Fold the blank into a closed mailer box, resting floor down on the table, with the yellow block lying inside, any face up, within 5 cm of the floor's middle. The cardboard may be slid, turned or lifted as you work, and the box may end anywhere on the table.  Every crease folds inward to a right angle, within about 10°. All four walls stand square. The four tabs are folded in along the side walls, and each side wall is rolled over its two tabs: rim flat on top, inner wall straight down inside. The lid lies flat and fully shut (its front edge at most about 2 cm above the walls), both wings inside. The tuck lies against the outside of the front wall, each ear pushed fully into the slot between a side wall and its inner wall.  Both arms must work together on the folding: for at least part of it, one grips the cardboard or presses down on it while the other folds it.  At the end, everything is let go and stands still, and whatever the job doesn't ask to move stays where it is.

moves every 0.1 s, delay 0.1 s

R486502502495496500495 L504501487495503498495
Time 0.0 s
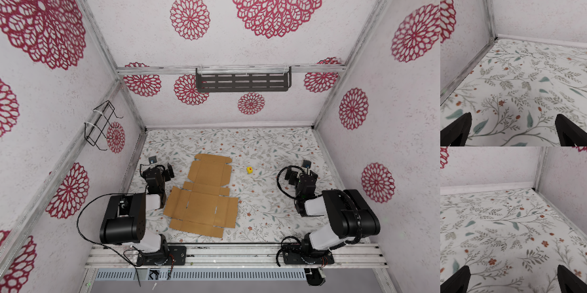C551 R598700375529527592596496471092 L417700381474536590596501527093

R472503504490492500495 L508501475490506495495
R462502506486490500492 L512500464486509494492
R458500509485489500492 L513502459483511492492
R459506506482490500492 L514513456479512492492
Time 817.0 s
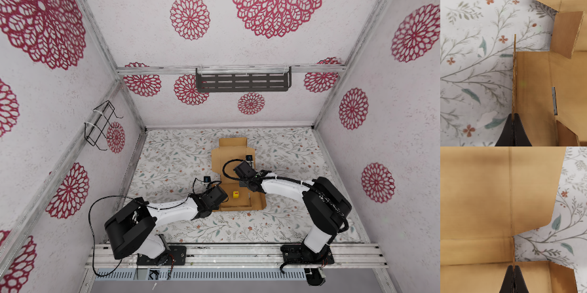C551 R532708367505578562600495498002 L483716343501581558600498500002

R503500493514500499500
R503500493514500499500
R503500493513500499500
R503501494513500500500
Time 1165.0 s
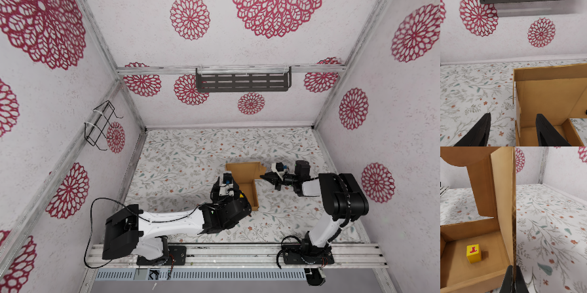C551 R545697362405515528528498596002 L503668345501520598600505498051

L503503519500497497491
L504505522500497497493
L504505519500498497495
L506505516499500497491
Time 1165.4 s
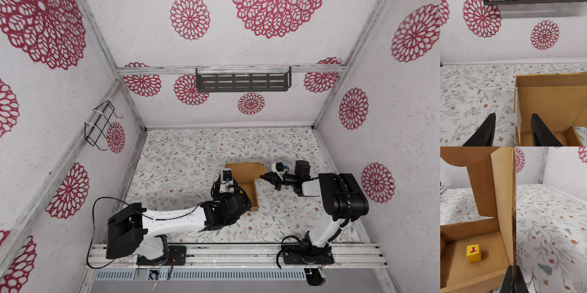C551 R545697362405515528528498596002 L502668349498519598600504502041

L506505513499501498495
L506505514499501499493
L506506514
L506506511
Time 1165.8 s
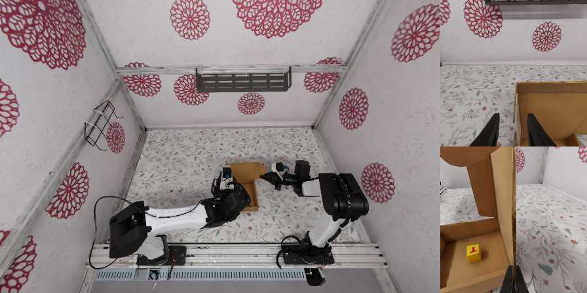C551 R545697362405515528528498596002 L503668352497518598600503503032

L506506511
L505506512
L505507511
L505507508
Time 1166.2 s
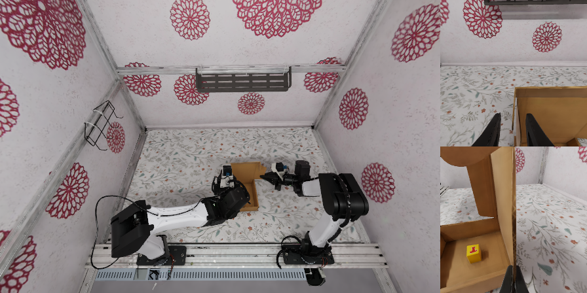C551 R545697362405515528528498596002 L503668354497518598600503503030

L505507506
L505506505
L504506505
L504507505
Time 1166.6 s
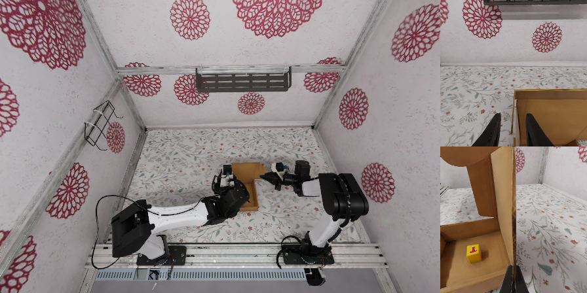C551 R545697362405515528528498596002 L503668355497518598600502503030

L504507505
L504507505
L504507505
L504507505
L504507505
L503506504
L502503502
hold
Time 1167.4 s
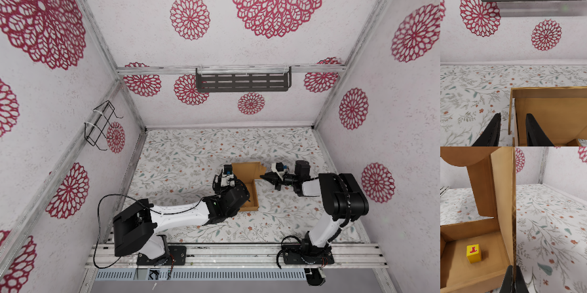C551 R545697362405515528528498596002 L504670356498519598600503502030

hold
L501500501500500499495
L500500501500500499495
L500500501500500499491
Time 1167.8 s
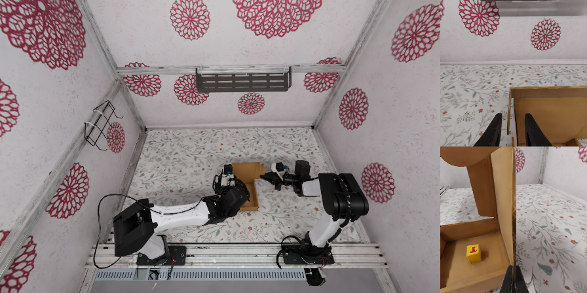C551 R545697362405515528528498596002 L504670356498519598600502501027

L500500501500500499491
L500500500500500500491
L500500500500500500491
L500500500500500500493
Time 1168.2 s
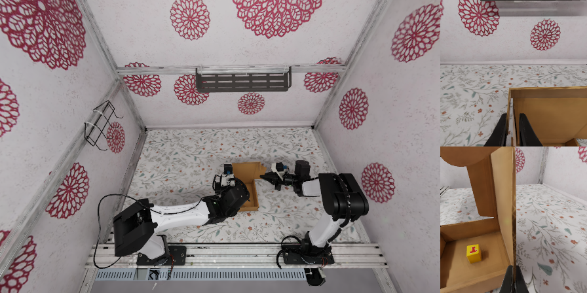C551 R545697362405515528528498596002 L504670356498519598600502501014

L500500500500500500495
L500500500500500500495
L500500500500500500495
hold
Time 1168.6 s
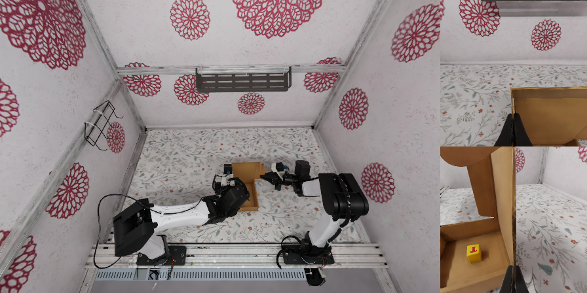C551 R545697362405515528528499596002 L503670356498519598600502502003

L503500499
L503500499
L502500499
L502500499500501499506
L503501499
L503500499
L502500499
L502500499
L502500499
L502500499
L502501499
L502500499
L502500499
L502500499
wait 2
L501500500500500499540
L501500500500500500540
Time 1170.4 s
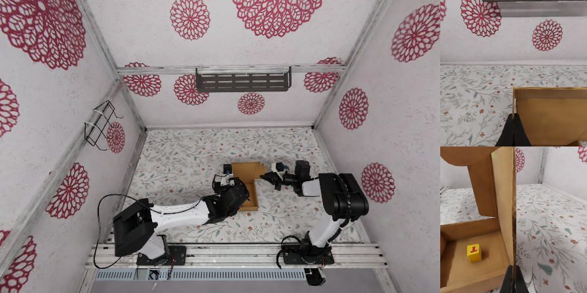C551 R545697362405515528528499596002 L503670356497519598600502502010

L500500500500499500533
L498500501500499501511
L498500501500499501506
L498500501
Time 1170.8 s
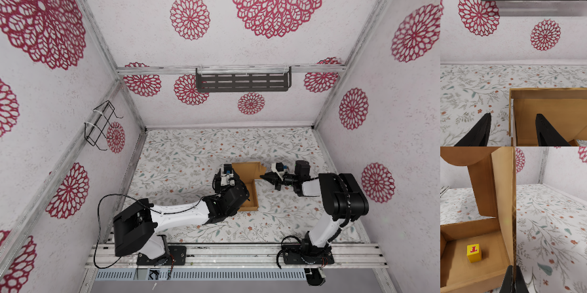C551 R545697362405515528528498596002 L504670356499520598600502501051

L498498494
L498497488
L497496483
L495494480501497501500
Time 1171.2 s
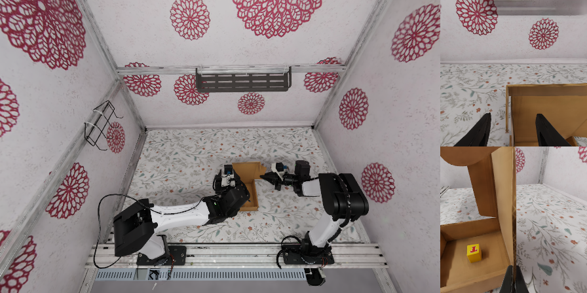C551 R545697362405515528528498596002 L505671355500520598600502499051

L492491480502496501500
L490488480502495500500
L488486480502495500500
L488486480502494500500
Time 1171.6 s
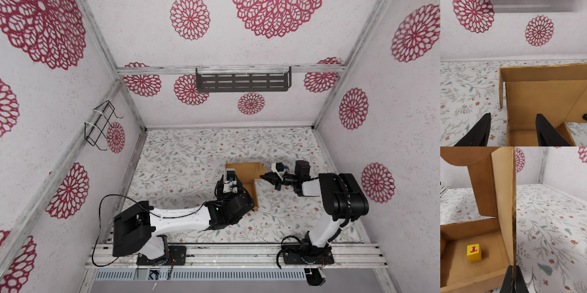C551 R545697362405515528528498596002 L507671348502521598600502498051

L486488486503494501500
L486491493503494502500
L481492498503500505500
L480491499503506507500
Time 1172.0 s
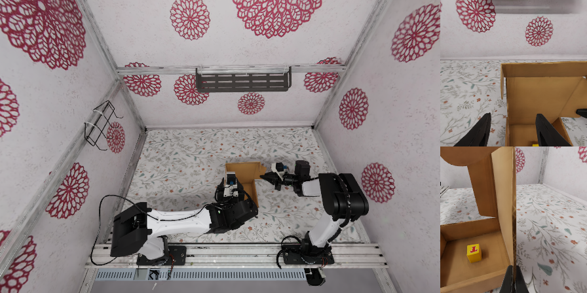C551 R545697362405515528528498596002 L507670344501521598600501499051

L478491498502511509500
L482490499502513509500
L485492502501515510500
L486496502501516511500
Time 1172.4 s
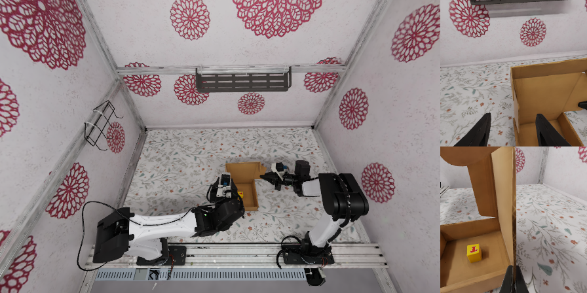C551 R545697362405515528528498596002 L502667343511520597599507487051

L487498501501517512500
L489498500501517512500
L489499500501517512500
L489500499500518512500
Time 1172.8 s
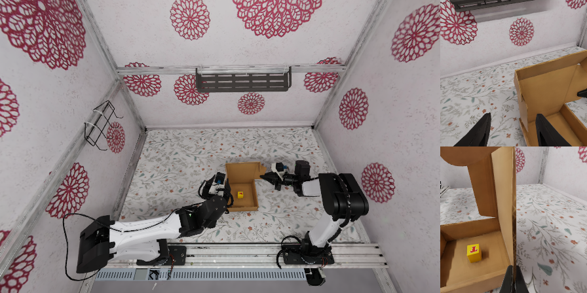C551 R545697362405515528528498596002 L498665344525522594595515472051

L489502498500518512500
L489504497500519513500
L489508496499519514500
L489511496499519515500
